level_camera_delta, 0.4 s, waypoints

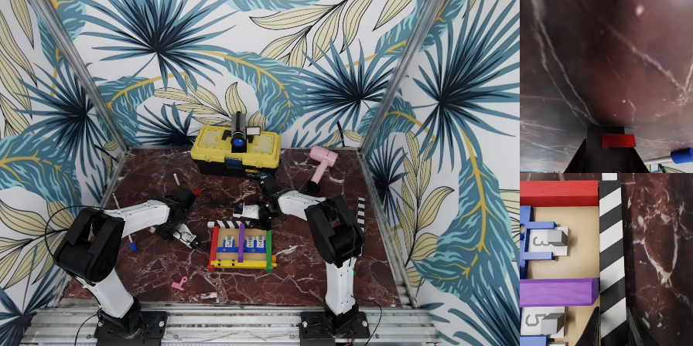R -21 869 439, -55 84 2, 1 -2 100, 22. L -318 877 411, -33 92 19, -50 0 -86, 30. Camera 898, 1 79 62, 100 -2 0

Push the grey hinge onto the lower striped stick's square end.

R500500500500500500488 L500468501499490485489
